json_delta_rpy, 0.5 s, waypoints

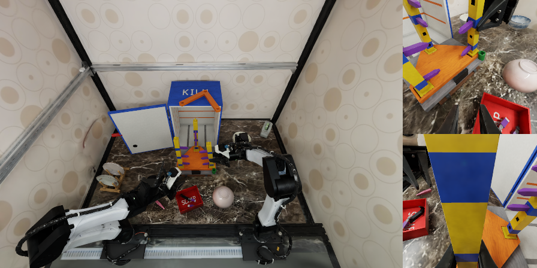R 326 -92 148, 2 96 -28, 99 2 13, 22. L 209 62 130, 60 -68 -42, -75 -66 1, 25. Camera -145 -36 907, 64 0 -77, -1 -100 0

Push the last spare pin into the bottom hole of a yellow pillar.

{"right": {"position": {"x": 3.5, "y": 0.6, "z": -8.5}, "rotation": {"roll": -1.0, "pitch": -0.8, "yaw": -0.3}, "grip": 0.00}, "left": {"position": {"x": 0.1, "y": -0.1, "z": 0.1}, "grip": 0.28}}
